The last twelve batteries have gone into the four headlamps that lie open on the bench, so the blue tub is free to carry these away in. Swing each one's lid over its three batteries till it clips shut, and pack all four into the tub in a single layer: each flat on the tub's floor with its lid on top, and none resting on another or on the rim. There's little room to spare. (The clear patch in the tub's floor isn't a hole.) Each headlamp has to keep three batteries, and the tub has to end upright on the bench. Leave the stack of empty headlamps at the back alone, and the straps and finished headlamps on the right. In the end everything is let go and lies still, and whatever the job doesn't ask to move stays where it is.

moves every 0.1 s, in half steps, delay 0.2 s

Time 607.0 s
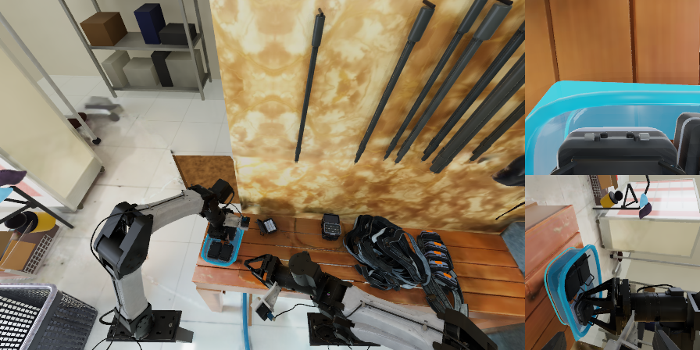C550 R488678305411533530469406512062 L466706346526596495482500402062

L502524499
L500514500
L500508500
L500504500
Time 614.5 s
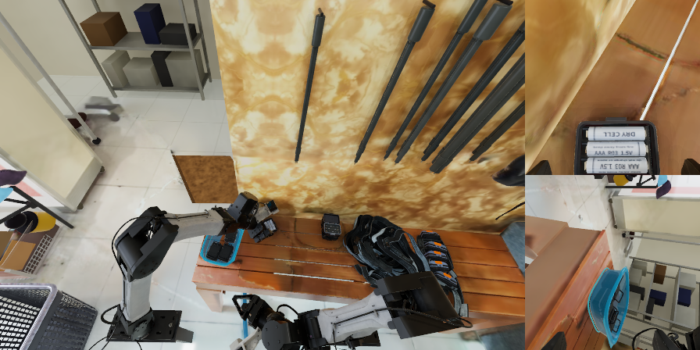C550 R481692285420539547466408518062 L504705354562574527538502407087

R515496516500512506500 L506538500
R513498514501510504500 L504532501
R512500511501508504500 L504532501
R512502509501506502500 L502532499
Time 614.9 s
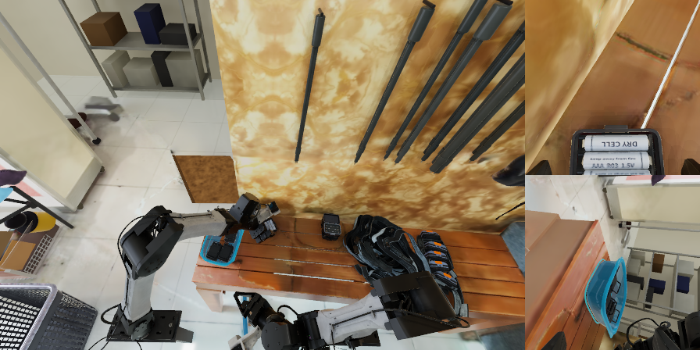C550 R481691287422535552470407520062 L505707354562574527537502407087

R509502506 L502532499
R505500503 L500530498495500503470
L500518498498500501470
L502504499498500500483
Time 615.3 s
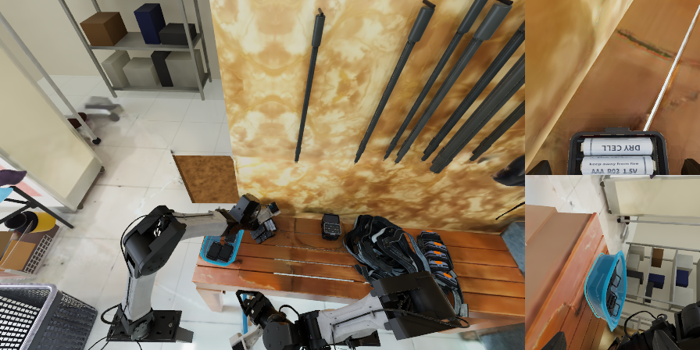C550 R483691288424534555472406520062 L506710355562574526537502407080

L502500499498500500495
L502500500500500500495
L502500500500500500495
L490494499498482501505
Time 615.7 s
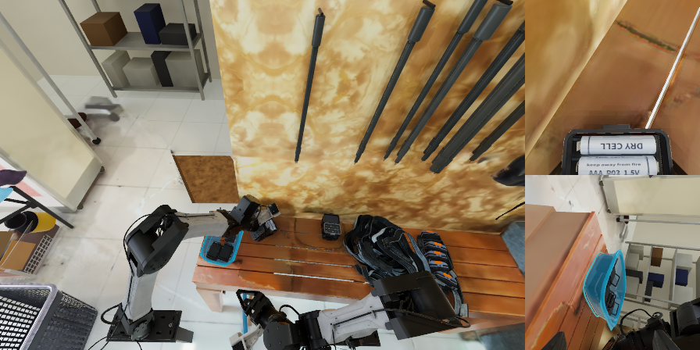C550 R483691288424534555473406520062 L506711355562574526537501407062

L480490499497464505500
L474490479496446507500
L468488457494434507500
L464494437495428505500
L465498435497424503500
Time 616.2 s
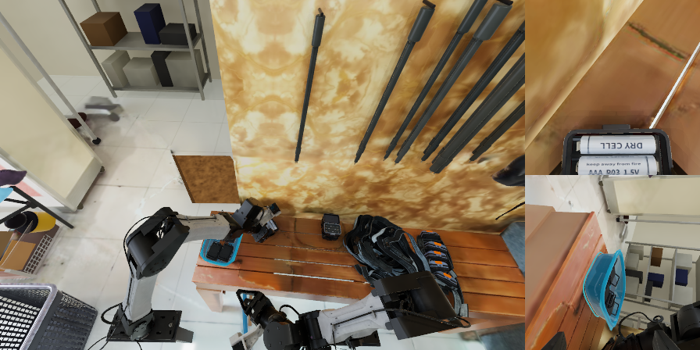C550 R483691288424534555473406520062 L506711353556575534550501414062

L472494437502432499500
L478492439505438495500
L475496450505454497500
L473500466502464499500
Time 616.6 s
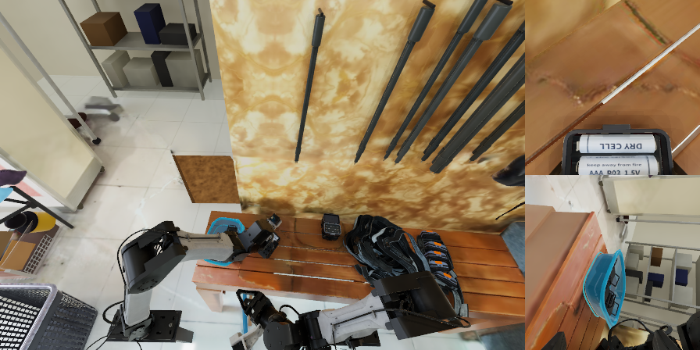C550 R483691288424534555473406520062 L507711340545576547573500431062

L466500487501474502500
L466500498501482504500
L465500501500488506515
L464500503502490509515
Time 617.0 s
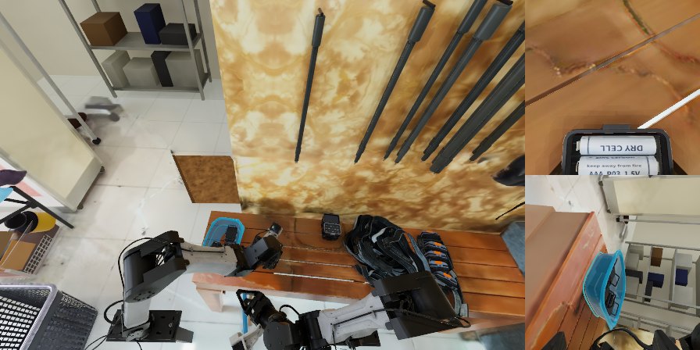C550 R483691288424534555473406520062 L509711333541574554581498441062

L464500503502492509510
L468498504504494509500
L474494504502496507500
L485492502
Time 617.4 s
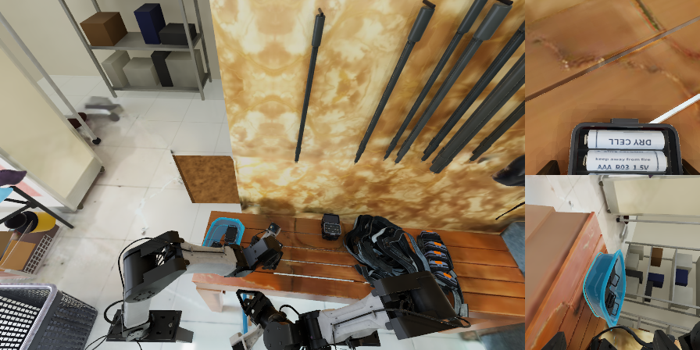C550 R483691288424534555473406520062 L507712333539574555583498444076

L491494502
L498496501
hold
hold
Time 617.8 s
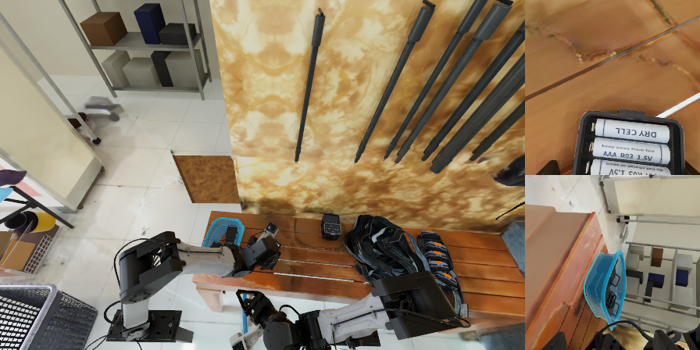C550 R483691288424534555473406520062 L505711333536575555583501445076

hold
L476536482477506525500
L450572463454512550500
L450556461430514565500
L454542462415516574500
L475524469411516566500
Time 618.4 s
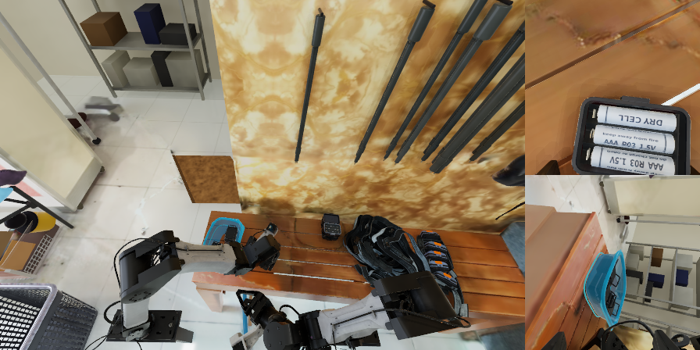C550 R483691288424534555473406520062 L503712332531580551583503444076

L491506471414514557500
L497506472432512543500
L490510473449508530500
L470524462463506526500
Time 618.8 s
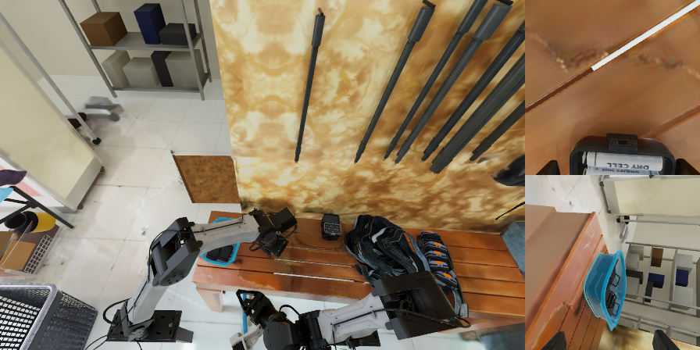C550 R483691288424534555473406520062 L507709336513597522579503439076

L470530464472504522500
L476532471478504515500
L486532480483504510500
L491532485486502507500
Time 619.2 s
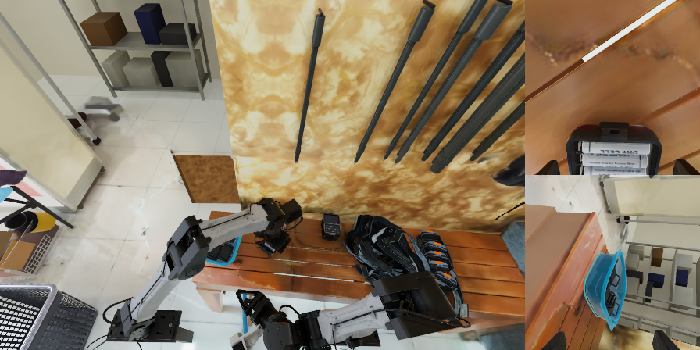C550 R483691288424534555473406520062 L508706335503600506578501437076

L495532488488502505500
L496528493490502506481
L497516495493500502481
L500504498498500500489
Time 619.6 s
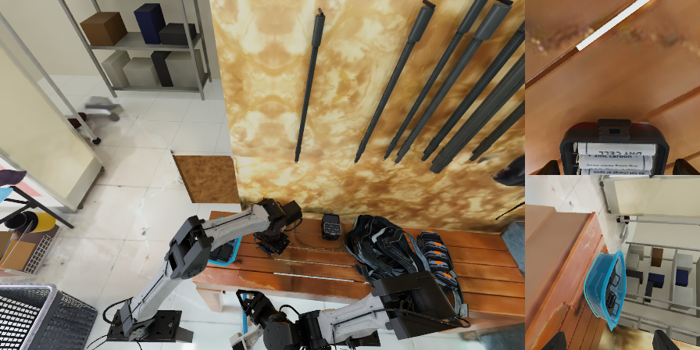C550 R483691288424534555473406520062 L507709334500600502577501436072

L500500498498500500495
L500500500500500500495
L500500500500500500495
L499474496498490500505
L496450491497482497500
L481428487493460496500
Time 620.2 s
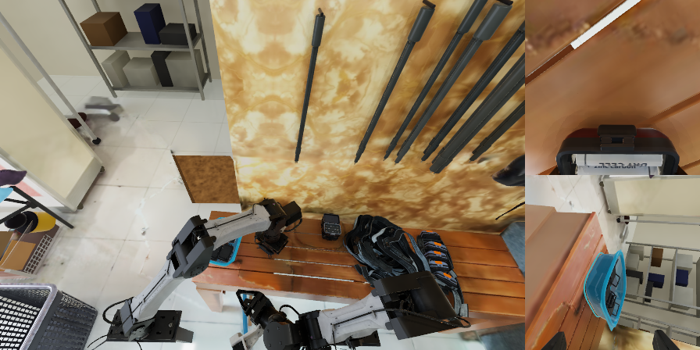C550 R483691288424534555473406520062 L507710334500600500577500436062

L467412485491442494500
L446398484490420491500
L432390483488408491500
R509500523500516502500 L425402479485400492500
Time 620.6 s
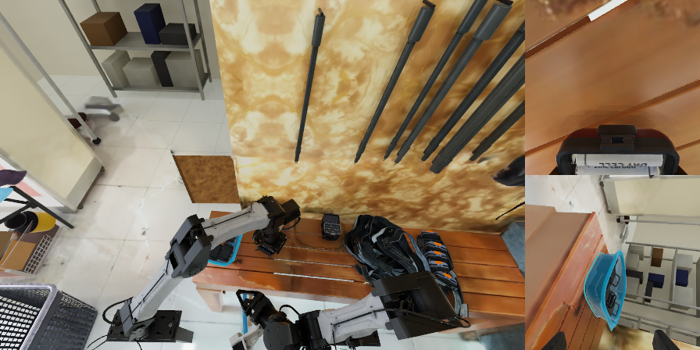C550 R483691288424534555473406520062 L504706332499600494586498449062

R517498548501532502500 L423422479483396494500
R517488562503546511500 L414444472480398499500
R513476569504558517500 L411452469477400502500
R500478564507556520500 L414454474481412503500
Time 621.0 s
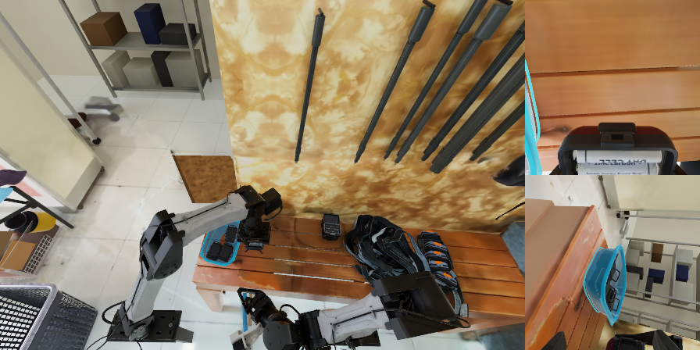C550 R484691291427534560474406521062 L491694329505599487600494494060

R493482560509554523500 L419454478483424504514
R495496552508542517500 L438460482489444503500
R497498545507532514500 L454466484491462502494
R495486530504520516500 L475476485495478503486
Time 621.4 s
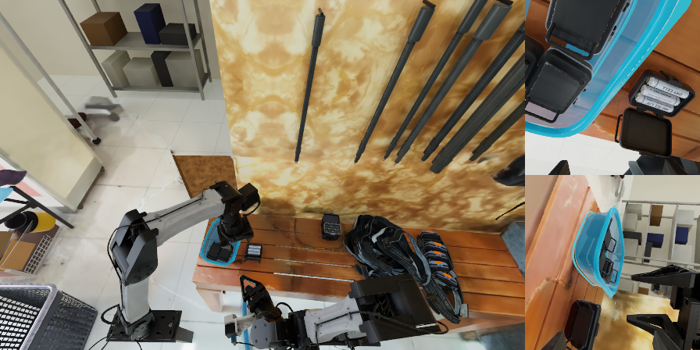C550 R485692299443529576480404522062 L477690326510598480594498535066

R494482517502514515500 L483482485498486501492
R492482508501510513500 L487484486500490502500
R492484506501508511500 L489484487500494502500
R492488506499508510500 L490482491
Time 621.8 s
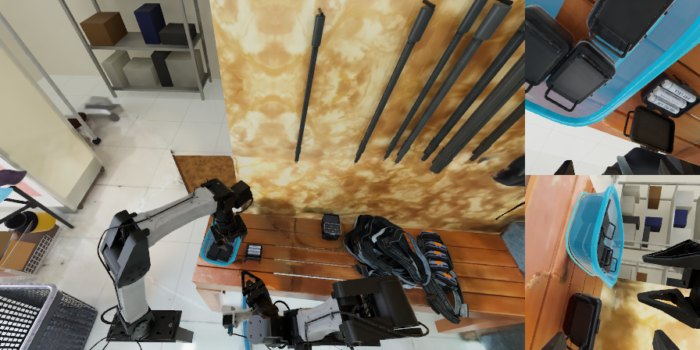C550 R485693303448527581484404521062 L474688326511597478589499545057

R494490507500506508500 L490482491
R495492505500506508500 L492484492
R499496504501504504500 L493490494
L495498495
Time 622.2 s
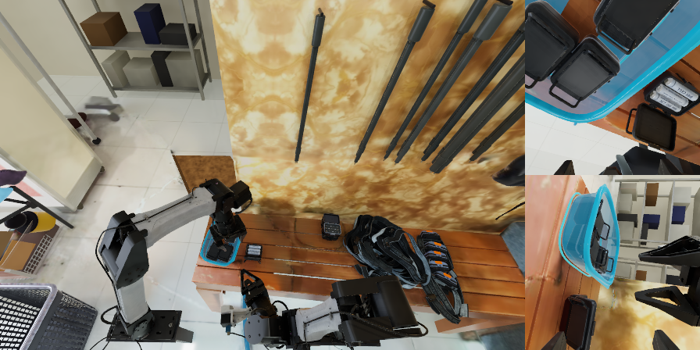C550 R485692304449525582487403521062 L474687325512597479589500546057

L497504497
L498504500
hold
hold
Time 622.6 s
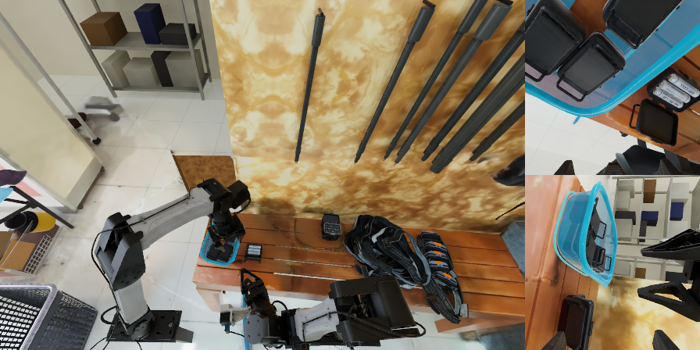C550 R485691304450524583489403521062 L473686324512597479588500547057

L514508510508512500500
L529514518514524501500
L547514524524544502511
L567516529530560503511
L582518533534572502514
L588518535536578505508
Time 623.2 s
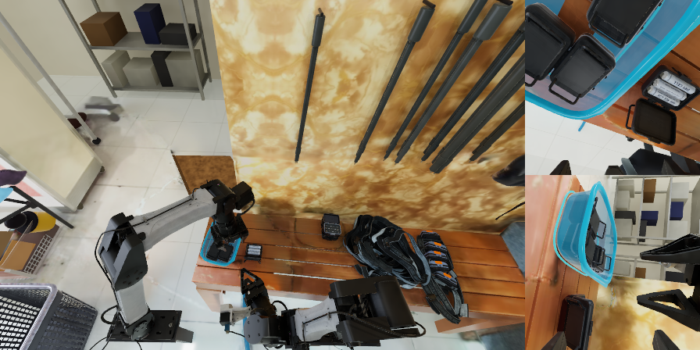C550 R485691304450524583489403521062 L476686325509598483593498538064

L582524535534568502500
L573528531531556500500
L534542519517536504500
L507554512508522508500
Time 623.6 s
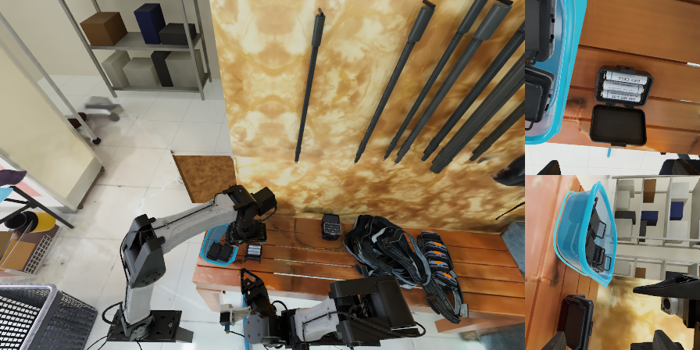C550 R485691304450524583489403521062 L489687327505600496600496504075

L499546510504512509500
L500540508502508507500
L505528512503506505500
L505522512503506503500
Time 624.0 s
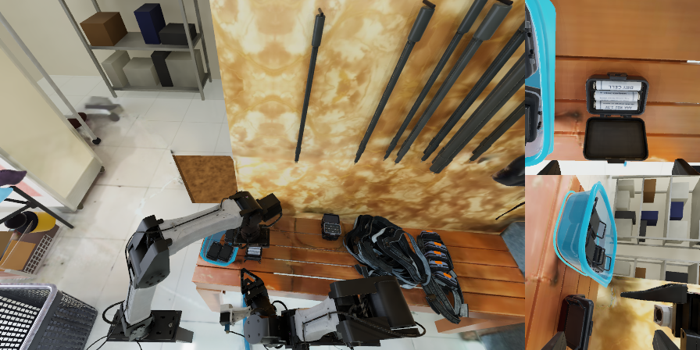C550 R485691304450524583489403521062 L490691326502600499600498494075

L505522512501506502500
L506522510501506502500
L504520509
L505512505
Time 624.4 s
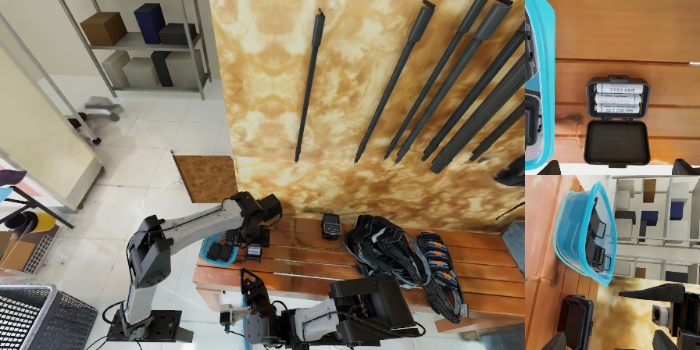C550 R485691304450524583489403521062 L490692327501600499600499493075

L503504505
hold
hold
hold
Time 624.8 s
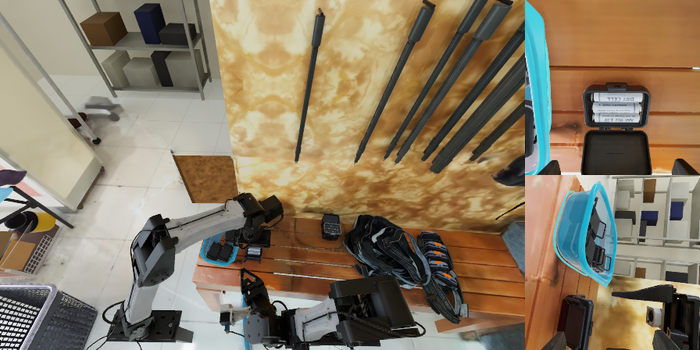C550 R485691304450524583489403521062 L491695328500600499600500491075

hold
L507512504502500499500
L515526508503502495500
L511546505
L504562501500502500500
L500558500
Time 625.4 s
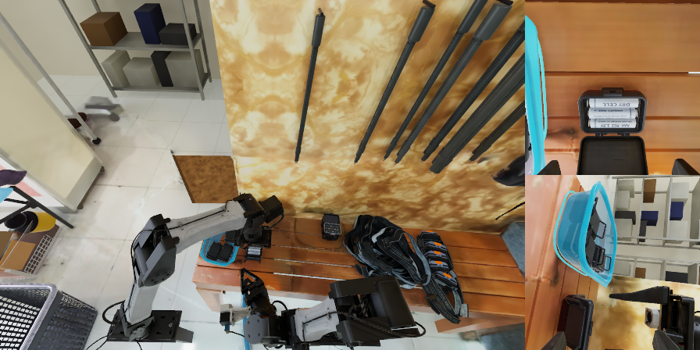C550 R485691304450524583489403521062 L491695328501600501600499490075

L504550501
L504538501
L505530503
L502528500500500500500
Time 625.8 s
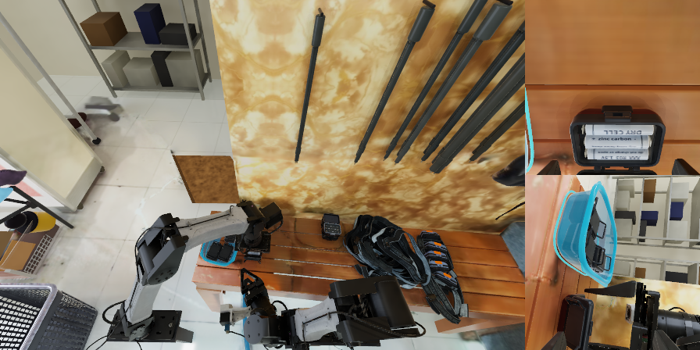C550 R485691304450524583489403521062 L491706328500600500599500490075

L499526498
L497518497
L497510497
L500504500
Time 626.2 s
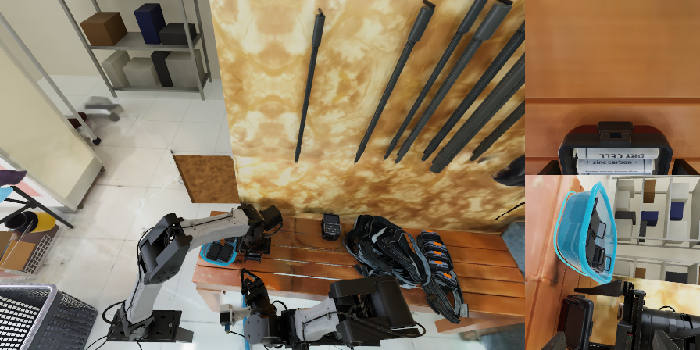C550 R485691304450524583489403521062 L491709328500600500599500490075

hold
L499504498
L499504498
L499504498500500502478
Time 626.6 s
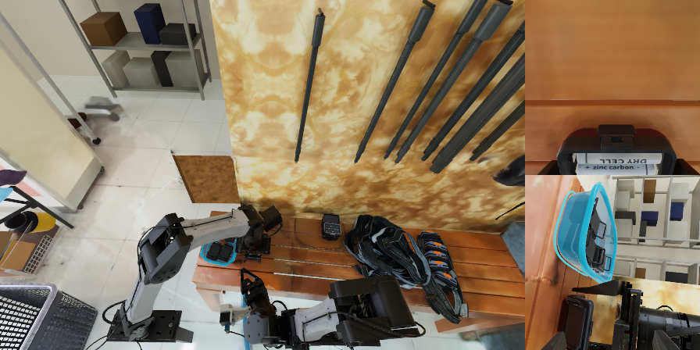C550 R485691304450524583489403521062 L491710328500600500599500490075

L499502498500500502478
L499502498500500500488
L498500500500500500492
L498500500500500500492
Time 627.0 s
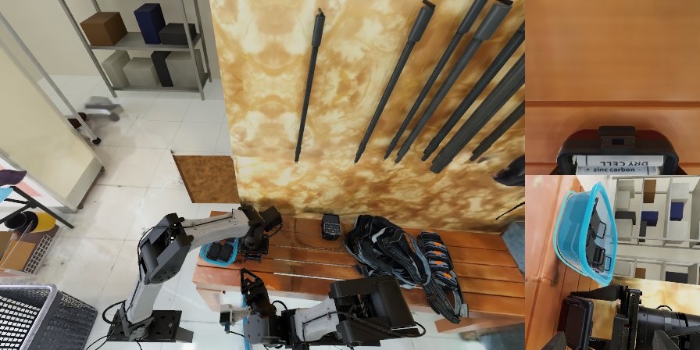C550 R485691304450524583489403521062 L491710328500600500599500490062

L498500500500500500492
L492470490493492502490
L486438482487484503490
L498406500481464495490
L517380521479444484490
L490376522476426480490
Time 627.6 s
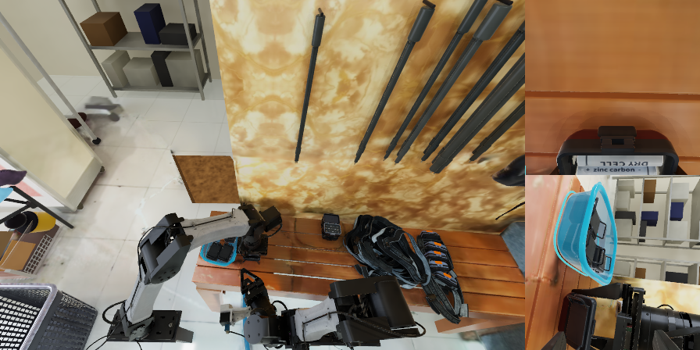C550 R485691304450524583489403521062 L490708327498600497600502492061

L447392507469416484490
L400416473467426494490
L389418451470438495490
L414430449481458495490
